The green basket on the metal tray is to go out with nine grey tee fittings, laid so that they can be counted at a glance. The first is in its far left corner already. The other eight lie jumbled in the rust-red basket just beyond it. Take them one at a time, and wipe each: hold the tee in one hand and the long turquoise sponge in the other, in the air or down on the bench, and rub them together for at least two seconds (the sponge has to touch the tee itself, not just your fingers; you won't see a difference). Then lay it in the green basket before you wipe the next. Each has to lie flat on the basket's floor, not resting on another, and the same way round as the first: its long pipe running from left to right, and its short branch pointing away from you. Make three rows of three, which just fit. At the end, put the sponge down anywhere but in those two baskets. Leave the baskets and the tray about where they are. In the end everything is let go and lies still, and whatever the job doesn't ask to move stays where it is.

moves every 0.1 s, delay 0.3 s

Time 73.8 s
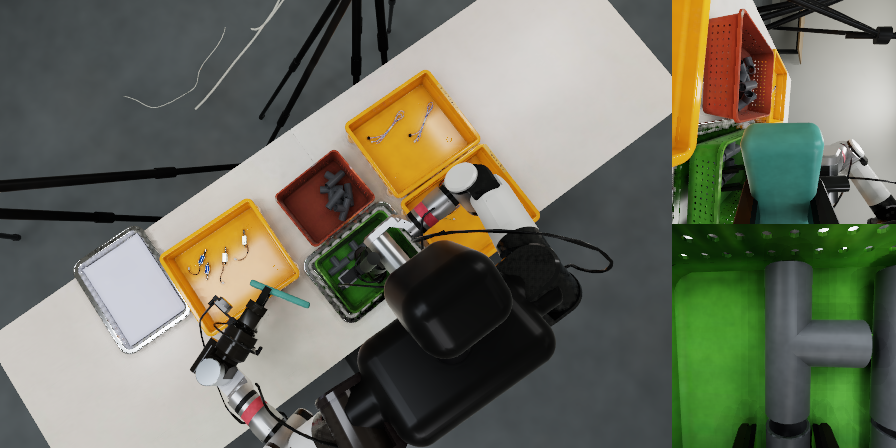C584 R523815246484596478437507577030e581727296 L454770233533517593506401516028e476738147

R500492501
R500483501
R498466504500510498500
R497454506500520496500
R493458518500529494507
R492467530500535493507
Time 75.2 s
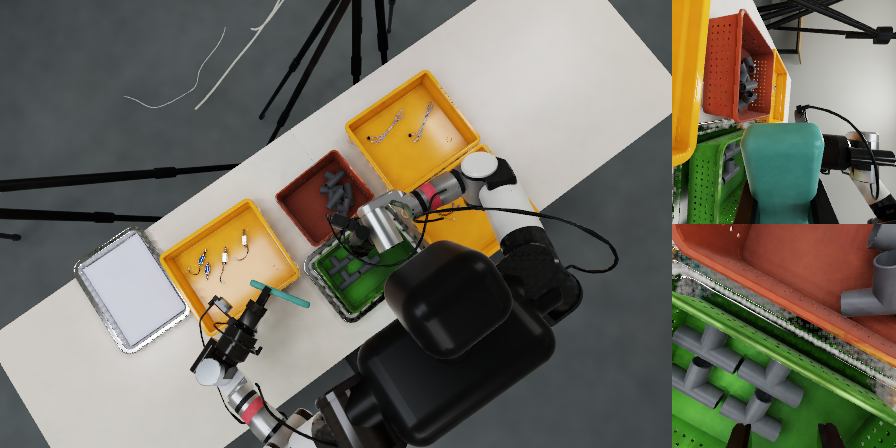C584 R517793271487599495545511589036e585724299 L454770233533517593506401516028e476738147

R491499537501543500500e496513488
R491500534501543502500
R491500537502542503500
R491500537501542503500
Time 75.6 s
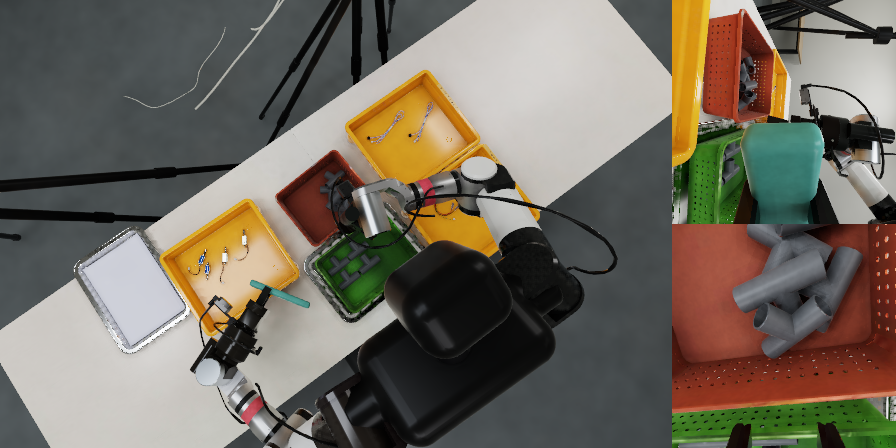C584 R513793287489599504590508544036e584727297 L454770233533517593506401516028e476738147

R490500540501541504500
R489500542502541505500
R488503542503538505500
R487506541502535506500
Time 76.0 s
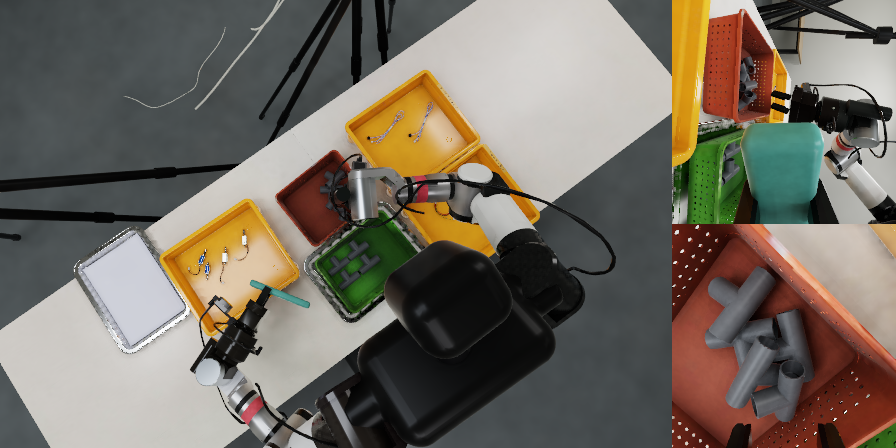C584 R509794303490599513598512481036e580729294 L454770233533517593506401516028e476738147

R491510526501524505500
R496514512501514502500
R497509502501506501500
R498501500
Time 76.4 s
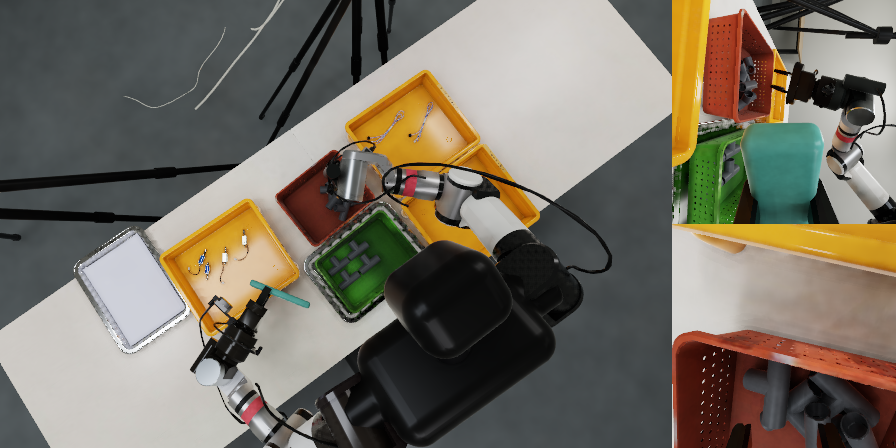C584 R505796320492598521573520435036e573729291 L454770233533517593506401516028e476738147

R498499500
hold
hold
hold
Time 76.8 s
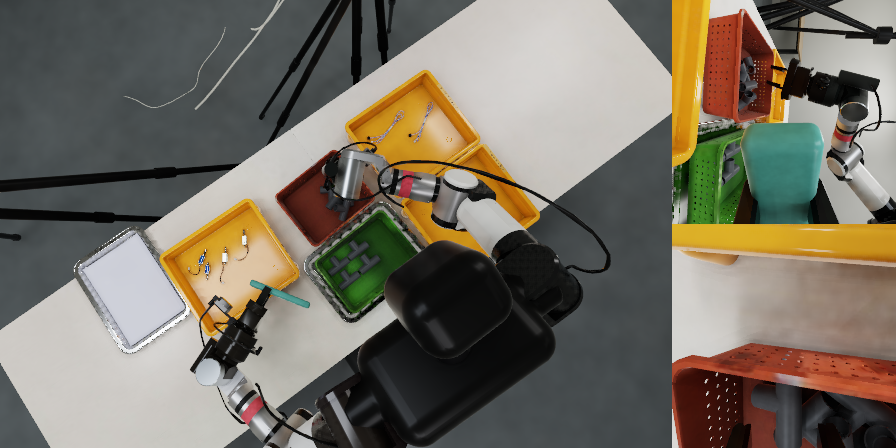C584 R504799321492597522567522429036e571729290 L454770233533517593506401516028e476738147

hold
R499507501
R498515502
R498521503
R498523503
R498524504
R498525504
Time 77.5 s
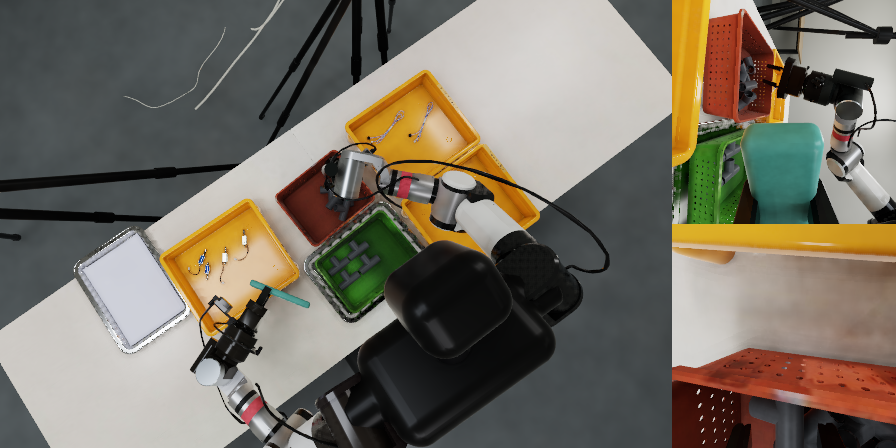C584 R504803322492597522567522429036e570729289 L454770233533517593506401516028e476738147

R498518502
R499511501
R499504500500500500464
R500501499500501500464
